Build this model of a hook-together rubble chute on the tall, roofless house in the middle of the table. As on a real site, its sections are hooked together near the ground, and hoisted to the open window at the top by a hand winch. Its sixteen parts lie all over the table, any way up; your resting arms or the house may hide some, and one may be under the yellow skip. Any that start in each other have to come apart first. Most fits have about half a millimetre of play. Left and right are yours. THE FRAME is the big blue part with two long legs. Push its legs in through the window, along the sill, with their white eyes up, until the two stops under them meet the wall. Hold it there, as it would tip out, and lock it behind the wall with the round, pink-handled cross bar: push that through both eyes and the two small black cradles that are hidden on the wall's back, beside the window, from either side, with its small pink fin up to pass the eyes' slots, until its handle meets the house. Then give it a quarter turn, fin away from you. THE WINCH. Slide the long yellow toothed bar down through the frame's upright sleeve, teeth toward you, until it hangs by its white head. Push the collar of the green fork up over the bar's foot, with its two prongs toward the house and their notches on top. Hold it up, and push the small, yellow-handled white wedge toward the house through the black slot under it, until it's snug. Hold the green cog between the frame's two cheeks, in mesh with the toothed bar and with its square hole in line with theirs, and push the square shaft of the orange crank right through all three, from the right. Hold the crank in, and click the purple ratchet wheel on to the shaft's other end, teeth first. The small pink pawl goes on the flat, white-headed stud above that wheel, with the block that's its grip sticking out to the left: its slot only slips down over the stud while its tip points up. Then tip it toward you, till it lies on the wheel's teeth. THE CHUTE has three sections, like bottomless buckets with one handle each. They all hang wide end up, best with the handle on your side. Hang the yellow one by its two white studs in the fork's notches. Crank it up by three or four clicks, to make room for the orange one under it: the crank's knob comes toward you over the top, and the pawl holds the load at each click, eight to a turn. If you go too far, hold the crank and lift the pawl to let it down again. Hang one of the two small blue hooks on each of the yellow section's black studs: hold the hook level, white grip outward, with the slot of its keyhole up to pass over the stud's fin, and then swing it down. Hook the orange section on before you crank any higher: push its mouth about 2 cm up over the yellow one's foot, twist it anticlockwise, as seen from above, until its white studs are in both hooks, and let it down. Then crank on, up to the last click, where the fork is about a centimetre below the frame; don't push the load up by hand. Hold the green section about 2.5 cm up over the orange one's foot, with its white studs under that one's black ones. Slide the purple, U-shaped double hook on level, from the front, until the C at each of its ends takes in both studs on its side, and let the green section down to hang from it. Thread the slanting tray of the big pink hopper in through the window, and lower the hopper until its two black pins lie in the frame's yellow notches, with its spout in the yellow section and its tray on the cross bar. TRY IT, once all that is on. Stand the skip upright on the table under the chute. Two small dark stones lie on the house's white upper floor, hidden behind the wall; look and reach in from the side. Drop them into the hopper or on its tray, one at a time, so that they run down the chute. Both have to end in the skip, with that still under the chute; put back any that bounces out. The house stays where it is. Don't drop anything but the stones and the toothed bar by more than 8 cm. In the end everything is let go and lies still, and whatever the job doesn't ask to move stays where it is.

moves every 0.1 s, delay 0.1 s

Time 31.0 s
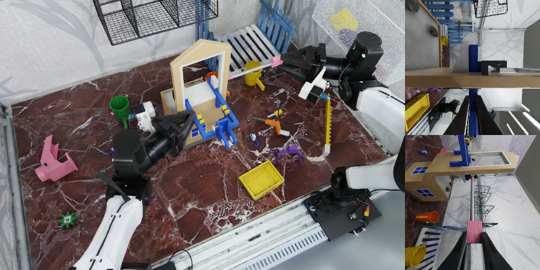C559 R546643387401500516501400501026 L490649350569500573500400500013

R497497500 L499502500
R497497500501501499490
R496497498 L500502500
R495497497501500499490
R497497499
